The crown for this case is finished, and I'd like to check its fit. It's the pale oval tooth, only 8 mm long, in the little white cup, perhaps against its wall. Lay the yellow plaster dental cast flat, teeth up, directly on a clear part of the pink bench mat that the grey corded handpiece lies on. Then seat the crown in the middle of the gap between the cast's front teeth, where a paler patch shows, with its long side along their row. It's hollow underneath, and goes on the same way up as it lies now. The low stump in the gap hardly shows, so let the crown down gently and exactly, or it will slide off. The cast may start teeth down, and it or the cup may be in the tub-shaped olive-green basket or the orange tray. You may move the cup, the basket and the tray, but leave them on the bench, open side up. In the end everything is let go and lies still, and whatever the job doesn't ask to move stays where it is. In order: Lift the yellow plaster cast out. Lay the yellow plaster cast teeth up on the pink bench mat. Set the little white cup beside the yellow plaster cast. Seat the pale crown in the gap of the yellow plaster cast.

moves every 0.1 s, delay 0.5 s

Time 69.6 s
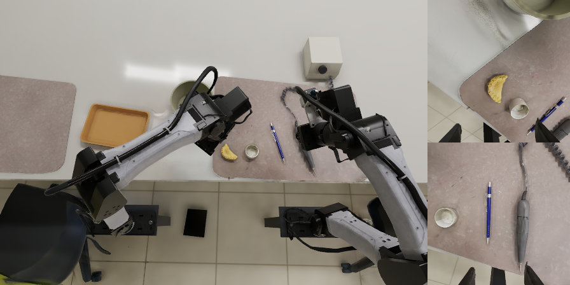C573 R562674310491594533596499530040 L497681311506599516559484579065

R481525491496496498500 L463486502505489500500
R481524491497496498500 L463487501504489500500
R477526491497495498500 L459489501503489500500
R473533488496493498500 L452486502503486500500
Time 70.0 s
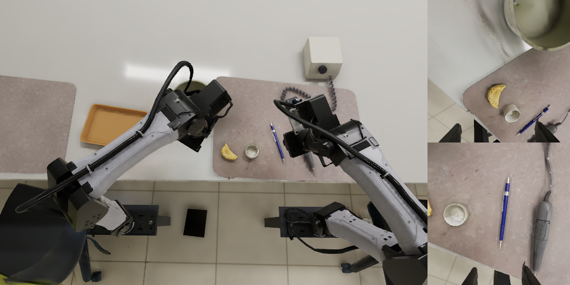C573 R552683308488595530593499538035 L486675314509597522547477585065

R482526490496496498500 L463488500503490500500
R485521490497496498500 L465489500503490500500
R483519492498496499500 L461490500503489500500
R480523490497495498500 L455487500503488499500
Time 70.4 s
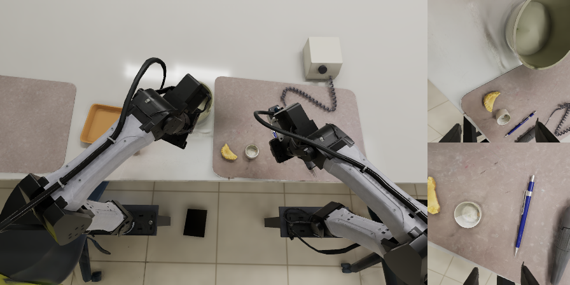C573 R544691306487596526590500545035 L475668316509596527535471589065

R487520491497497498500 L466490498502491500500
R493512494 L467490498502492499500
R498505496 L465489499502492499500
R498503497 L459484499503490498500
